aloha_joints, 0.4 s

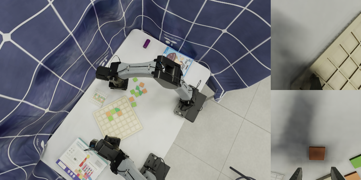R joints 20 122 91 -59 0 85, 377 -92 39, -1 1 -100, -91 -42 0, 43. L joints -3 74 23 -12 5 -25, 259 200 20, 45 -12 -89, 28 -92 26, 0. Camera 158 94 974, 14 -22 -97, -85 -53 0
[-0.053, 1.293, 0.407, -0.206, 0.093, -0.428, 0.00, 0.349, 2.137, 1.595, -1.034, -0.006, 1.483, 0.46]

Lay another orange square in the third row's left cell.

[-0.049, 1.305, 0.387, -0.206, 0.092, -0.428, 0.00, 0.333, 2.155, 1.567, -0.997, -0.001, 1.499, 0.47]
